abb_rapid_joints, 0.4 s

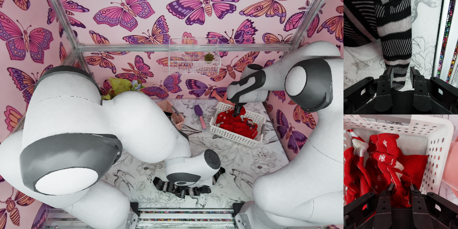R joints -8 18 7 -129 -4 148 -115, 540 -314 95, 0 0 -100, 95 -31 0, 21. L joints -24 0 -45 -161 14 143 -31, 120 43 63, 2 34 -94, -99 10 1, 30. Camera -136 61 890, 64 1 -77, 1 -100 0
T_ROB_R: MoveAbsJ [-8.4,18.5,7.2,-129.5,-4.2,147.7,-114.9], vmax, fine, tool0;
T_ROB_R: g_MoveTo 21.1;
T_ROB_L: MoveAbsJ [-23.8,0.4,-45.5,-161.3,14.1,142.6,-31.0], vmax, fine, tool0;
T_ROB_L: g_MoveTo 30.2;

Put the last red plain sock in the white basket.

T_ROB_R: MoveAbsJ [-8.1,18.9,6.8,-129.3,-4.9,148.1,-114.4], vmax, fine, tool0;
T_ROB_R: g_MoveTo 0.0;
T_ROB_L: MoveAbsJ [-23.8,0.8,-45.5,-161.1,14.9,142.7,-31.6], vmax, fine, tool0;
T_ROB_L: g_MoveTo 29.8;
